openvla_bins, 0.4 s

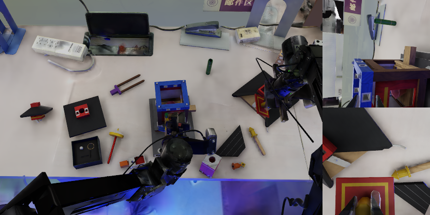R 309 -11 871, -11 41 91, -1 91 -41, 14. L 57 27 798, 25 -67 70, 8 73 68, 19. Camera 862, -1 -48 -88

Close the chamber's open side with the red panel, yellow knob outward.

80 118 130 125 94 137 0 126 139 138 128 123 125 53
